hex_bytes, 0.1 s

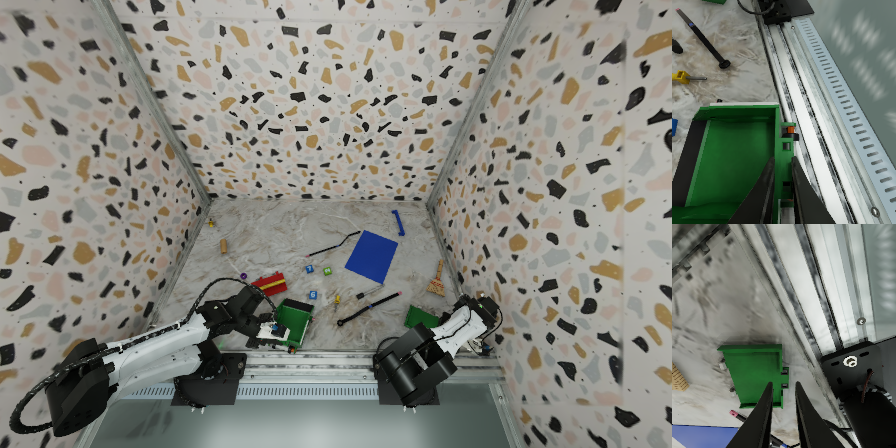R 371 815 210, 2 100 6, -45 6 -89, 23. L -148 815 197, 69 70 -18, -25 0 -97, 18. Camera 872, 3 76 64, 100 -4 0

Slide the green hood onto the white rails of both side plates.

8007FD845800800800C37800800800800800800FFF
